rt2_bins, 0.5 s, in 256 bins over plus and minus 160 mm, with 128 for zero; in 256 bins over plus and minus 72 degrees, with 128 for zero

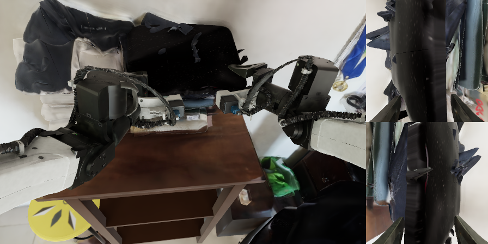R 450 -200 204, 81 53 -25, 29 2 96, 66. L 439 17 201, 90 -34 -28, -29 0 -96, 64. Camera 54 -7 554, 61 -13 -78, -12 -99 7

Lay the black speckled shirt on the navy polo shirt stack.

0 123 128 125 128 132 128 0 123 129 124 128 132 128 0
